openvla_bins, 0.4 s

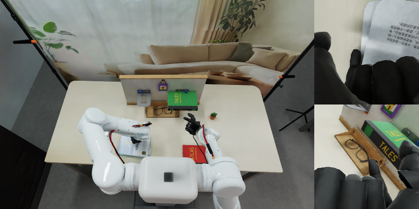R 186 81 1221, -37 -86 35, 26 -45 -85, 45, tips -15 -125 197, -12 -178 194, -20 -127 109, -5 -129 101, 11 -124 92. L -108 196 1340, 33 -28 90, -47 78 42, 37, tips -29 113 191, -29 158 187, -34 122 110, -15 126 104, -3 128 97. Camera 1277, -2 -52 -85

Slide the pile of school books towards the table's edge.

128 130 126 127 119 121 128 128 128 128 128 128 128 128 128 128 128 128 128 128 128 128 126 133 125 128 128 128 108 128 128 128 128 128 128 128 128 128 128 128 128 128 128 128
